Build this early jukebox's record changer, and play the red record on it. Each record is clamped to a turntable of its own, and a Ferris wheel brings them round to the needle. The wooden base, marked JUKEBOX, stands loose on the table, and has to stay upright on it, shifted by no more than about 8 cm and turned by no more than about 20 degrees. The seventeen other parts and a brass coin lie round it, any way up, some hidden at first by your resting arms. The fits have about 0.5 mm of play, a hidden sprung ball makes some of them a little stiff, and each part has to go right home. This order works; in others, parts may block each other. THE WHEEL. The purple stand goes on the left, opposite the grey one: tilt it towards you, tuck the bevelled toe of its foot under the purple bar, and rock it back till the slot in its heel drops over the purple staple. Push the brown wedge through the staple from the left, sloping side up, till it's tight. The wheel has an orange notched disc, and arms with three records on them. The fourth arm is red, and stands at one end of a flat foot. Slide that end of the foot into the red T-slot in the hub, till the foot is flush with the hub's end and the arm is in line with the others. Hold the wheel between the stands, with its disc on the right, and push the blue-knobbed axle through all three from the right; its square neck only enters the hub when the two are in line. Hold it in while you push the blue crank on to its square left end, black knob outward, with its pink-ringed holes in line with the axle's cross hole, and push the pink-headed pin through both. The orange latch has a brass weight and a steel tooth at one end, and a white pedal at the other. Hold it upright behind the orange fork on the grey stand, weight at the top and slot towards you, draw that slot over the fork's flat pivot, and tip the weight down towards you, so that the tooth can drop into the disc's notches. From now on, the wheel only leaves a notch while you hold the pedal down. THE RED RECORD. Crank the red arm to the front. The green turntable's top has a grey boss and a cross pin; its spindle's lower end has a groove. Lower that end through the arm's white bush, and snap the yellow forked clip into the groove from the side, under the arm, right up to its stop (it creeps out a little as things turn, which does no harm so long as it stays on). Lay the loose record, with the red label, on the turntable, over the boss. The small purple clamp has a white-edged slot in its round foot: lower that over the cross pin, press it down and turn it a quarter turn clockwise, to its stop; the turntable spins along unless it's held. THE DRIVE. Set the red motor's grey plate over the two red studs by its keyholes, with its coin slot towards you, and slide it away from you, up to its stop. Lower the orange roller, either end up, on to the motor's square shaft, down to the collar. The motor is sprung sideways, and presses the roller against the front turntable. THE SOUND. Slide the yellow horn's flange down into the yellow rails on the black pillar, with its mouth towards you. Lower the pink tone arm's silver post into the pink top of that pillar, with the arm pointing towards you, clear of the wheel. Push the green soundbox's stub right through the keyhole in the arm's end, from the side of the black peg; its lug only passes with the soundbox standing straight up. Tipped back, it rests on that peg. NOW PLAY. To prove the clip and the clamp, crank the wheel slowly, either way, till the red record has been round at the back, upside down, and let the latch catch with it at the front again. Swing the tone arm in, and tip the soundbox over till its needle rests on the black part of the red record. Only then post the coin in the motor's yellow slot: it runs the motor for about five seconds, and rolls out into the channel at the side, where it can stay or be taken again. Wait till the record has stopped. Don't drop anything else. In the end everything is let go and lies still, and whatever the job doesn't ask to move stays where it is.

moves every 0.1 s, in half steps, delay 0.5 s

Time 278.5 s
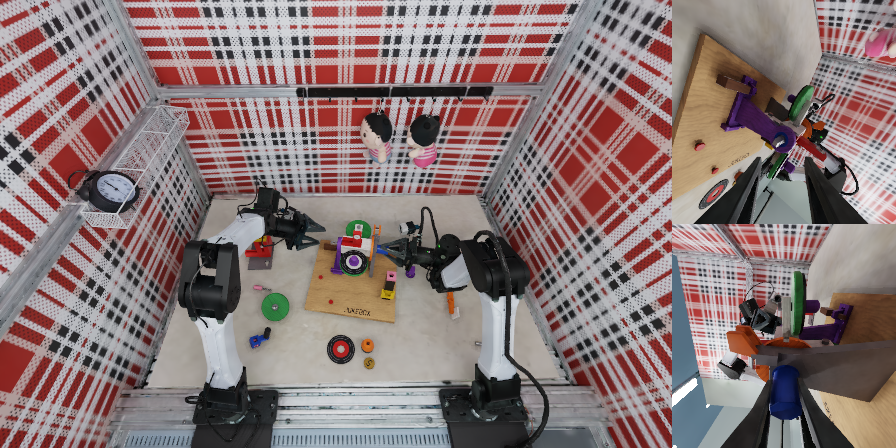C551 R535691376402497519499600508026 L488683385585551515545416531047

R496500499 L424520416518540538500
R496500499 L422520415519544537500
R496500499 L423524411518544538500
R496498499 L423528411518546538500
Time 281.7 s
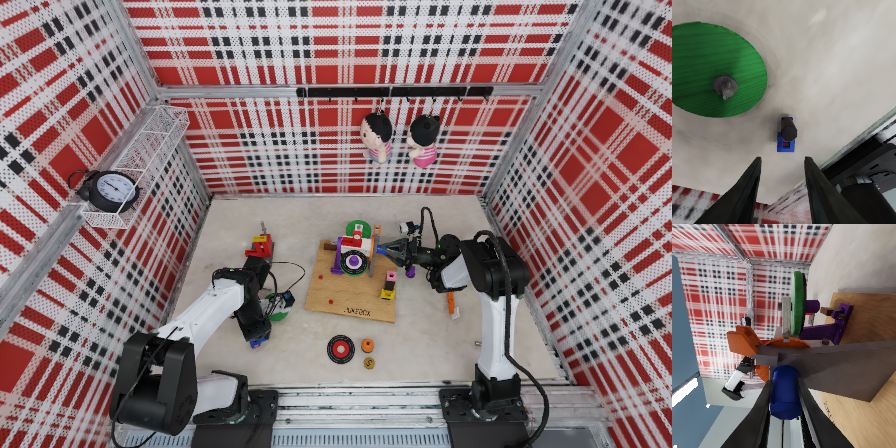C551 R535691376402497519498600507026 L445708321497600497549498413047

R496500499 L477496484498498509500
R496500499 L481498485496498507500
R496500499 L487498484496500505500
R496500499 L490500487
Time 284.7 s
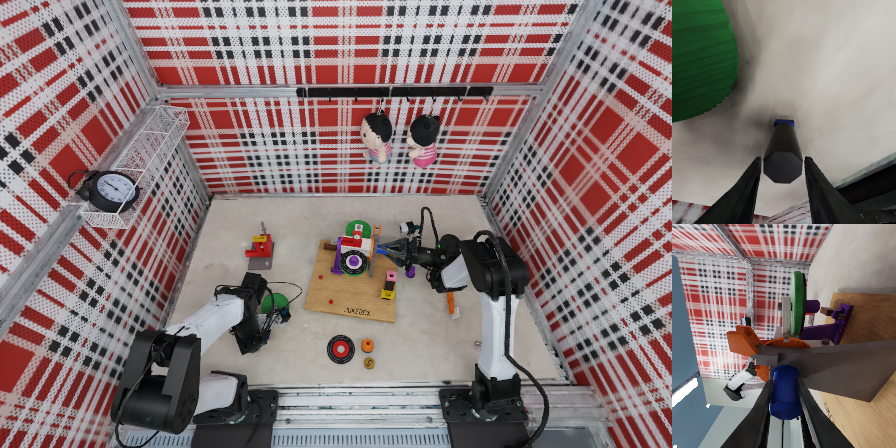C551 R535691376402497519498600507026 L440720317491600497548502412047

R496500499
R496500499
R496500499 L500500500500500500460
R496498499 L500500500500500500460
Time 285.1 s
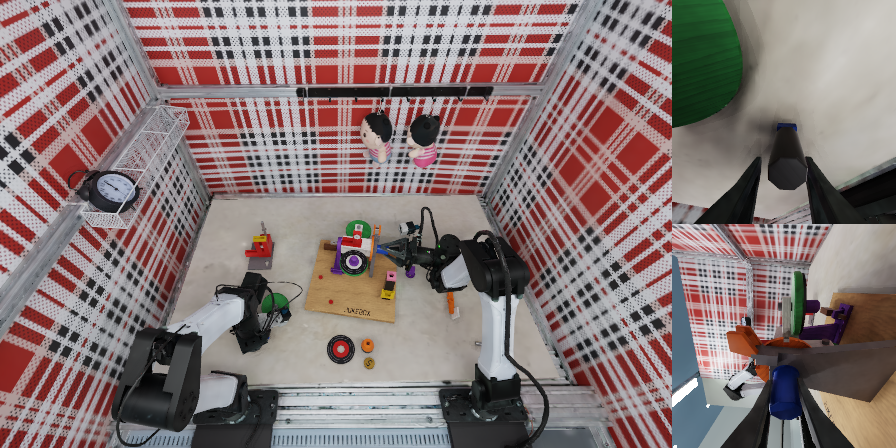C551 R535691376402497519498600507026 L441720318492600498548502412047

R496500499 L500500500500500500474
R496500499 L500500500500500500475
R496500499 L500500500500500500475
R496500499 L500500500500500500475
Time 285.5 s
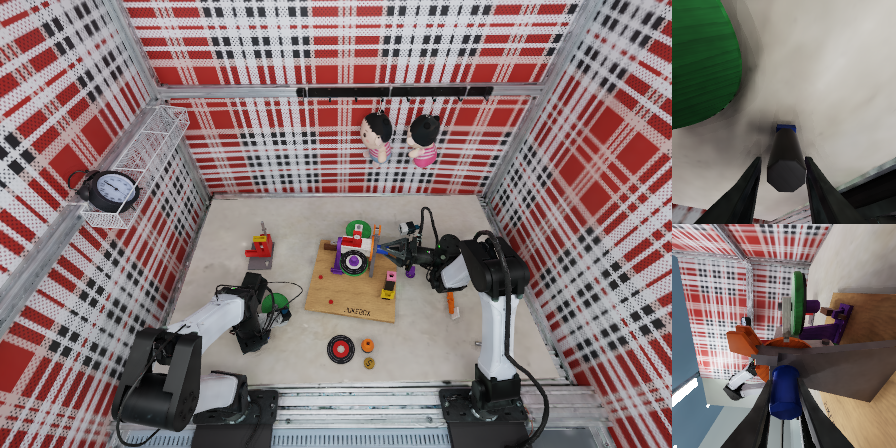C551 R535691376402497519498600508026 L441720318493600498548502412037

R496498499
R496500499
R496500499
R496500499
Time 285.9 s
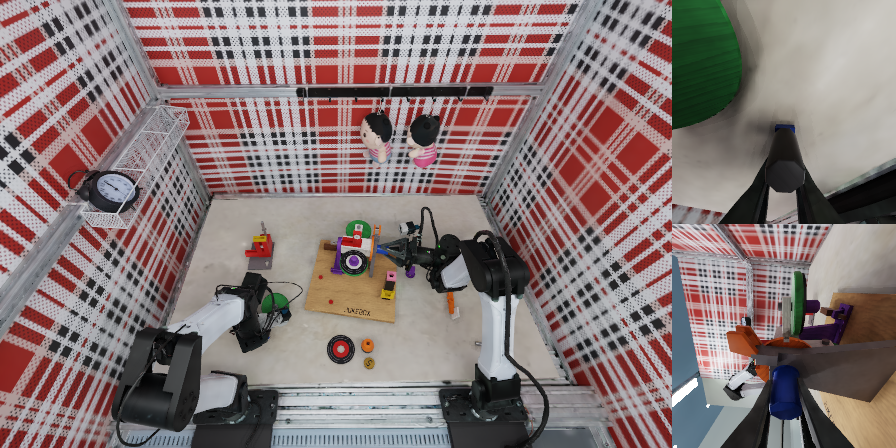C551 R535691376402497519498600508026 L441720318493600498548502412025

R496500499
R496500499
R496500499
R496500499
R496498499 L500496500
R496500499 L500490500
R496500499 L500482500
R496500499 L500474500
R496500499 L500466503
R496500499 L501460508
R496500499 L504458517505492494490
R496500499 L507456524506486489490
R496500499 L511452537509474479490
R496500499 L515448548513464475490
R496500499 L518444557515458469490
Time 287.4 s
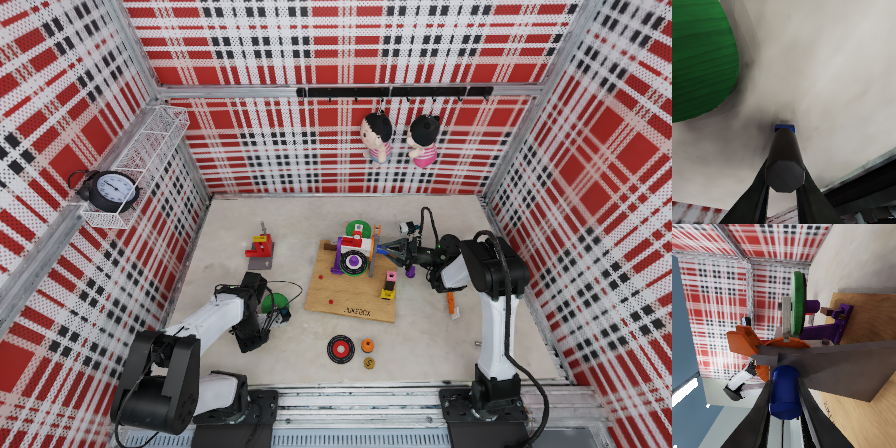C551 R535691376402497519498600508026 L441719317493600497548501412025

R496500499 L523444558517456467490
R496500499 L523442560515454466490
R496500499 L523442560516454464490
R496500499 L525444567516454464490
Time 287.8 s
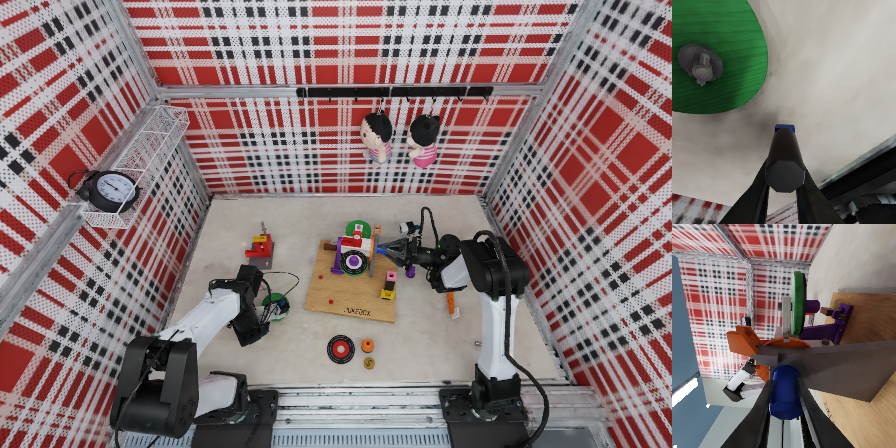C551 R535691376402497519498600508026 L441714321498600500553501415026

R496500499 L527448571518454463490
R496498499 L531456585521458463490
R496500499 L535462599522458461490
R496500499 L528468588520468470490
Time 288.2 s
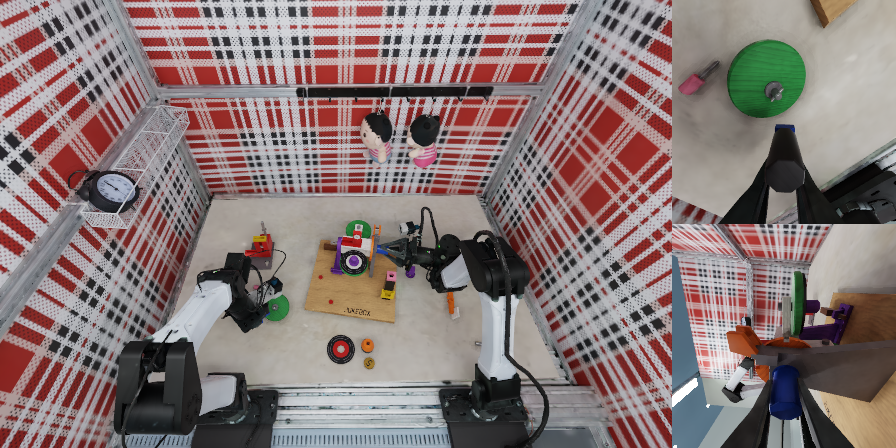C551 R535691376402497519498600508026 L444707329512599509570498428026

R496500499 L530468595523470469490
R496500499 L531466604524470468490
R496498499 L531466598524474471490
R496500499 L533462605525474466490
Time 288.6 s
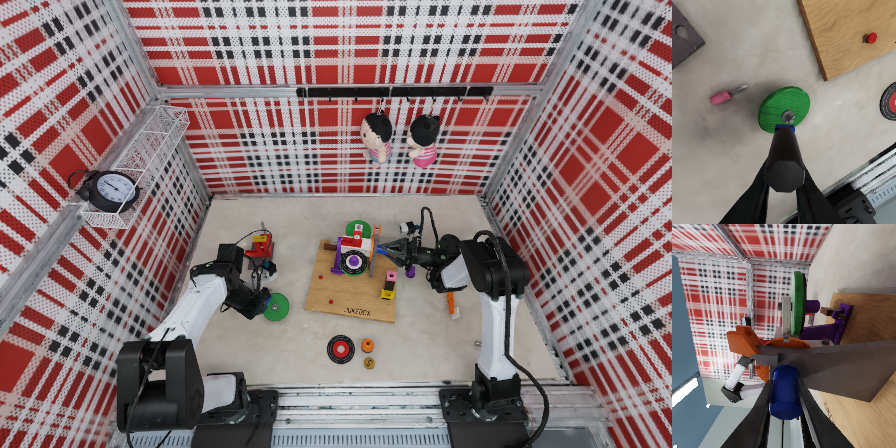C551 R535691376402497519498600508026 L448702338526595519583488446026

R496500499 L536456610526474462490
R496500499 L532456599524478468490
R496500499 L537452603525478464490
R496500499 L542448607526478459490
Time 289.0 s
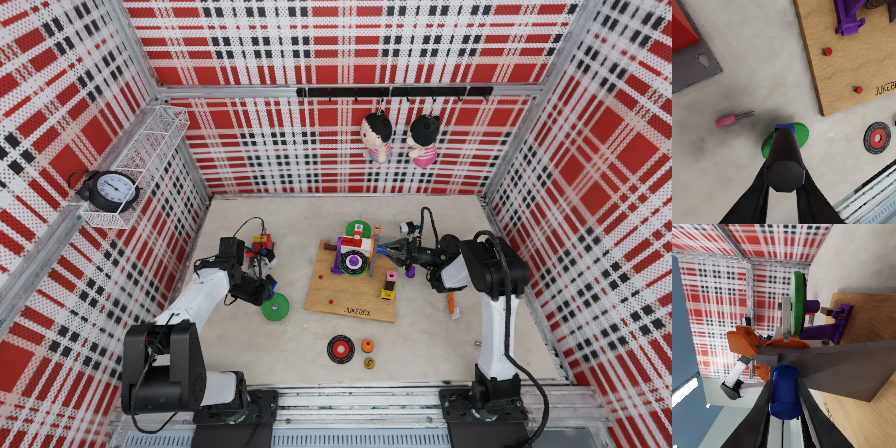C551 R535691376402497519498600508026 L451702347534590526588480456026

R496500499 L539450594522484464490
R496498499 L541446598523484459490
R496500499 L545440602523484454490
R496500499 L540444587521488463490
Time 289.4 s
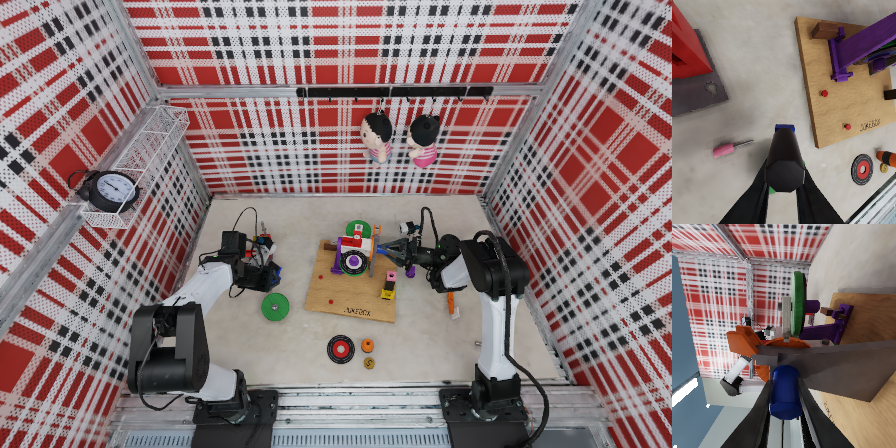C551 R535691376402497519498600508026 L455701358542583536589469466026

R496500499 L544440588520490460490
R496498499 L547434591521490453490
R496500499 L553430596520492444490
R496500499 L557428594518496440490
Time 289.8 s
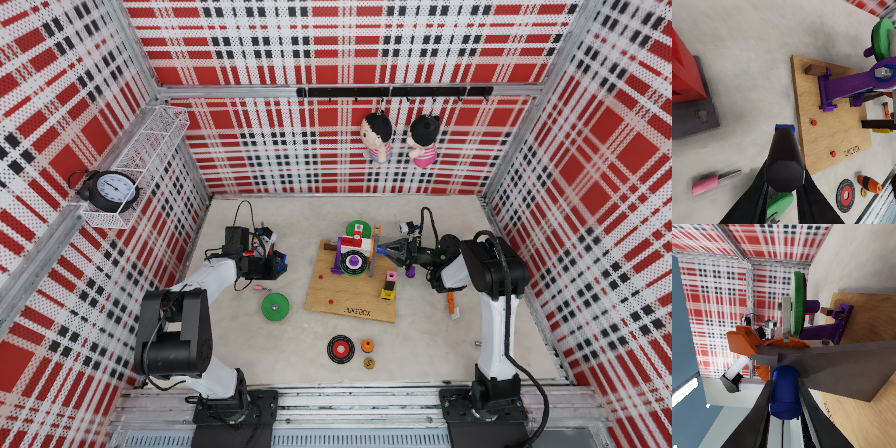C551 R535691376402497519498600508026 L460700368551574544586456474026

R496500499 L559424585517500439490
R496500499 L562418579517504439490
R496500499 L560418565514510439490
R496500499 L561420555511514439490
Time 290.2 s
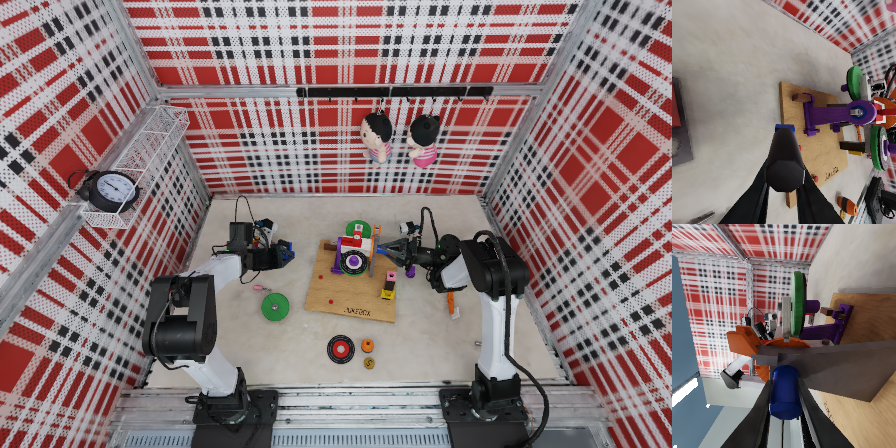C551 R535691376402497519498600508026 L466698379563560550576438479026

R496498499 L558426540509520442490
R496500499 L557430529507524444490
R496500499 L554438513504530449490
R496500499 L553444502504534451490
